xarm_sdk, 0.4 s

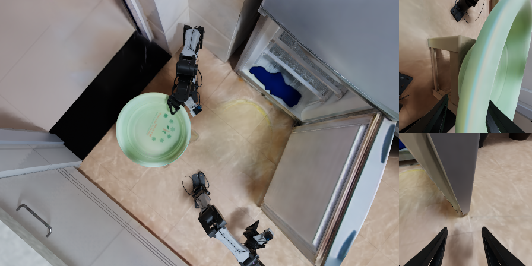R 296 -482 209, 61 47 -63, 58 -81 -4, 59. L -73 133 311, -32 -57 -76, -60 -49 63, 59. Camera 15 -44 1529, 1 5 -100, 100 -9 1
right.set_servo_cartesian([296.1, -482.1, 208.7, -176.2, -50.8, 32.8])
right.set_gripper_position(533)
left.set_servo_cartesian([-72.5, 132.9, 310.7, 140.3, -10.6, -42.2])
left.set_gripper_position(532)

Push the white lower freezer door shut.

right.set_servo_cartesian([345.6, -512.8, 193.3, -157.0, -64.8, 15.8])
right.set_gripper_position(535)
left.set_servo_cartesian([-72.3, 132.8, 310.9, 140.3, -10.7, -42.1])
left.set_gripper_position(541)
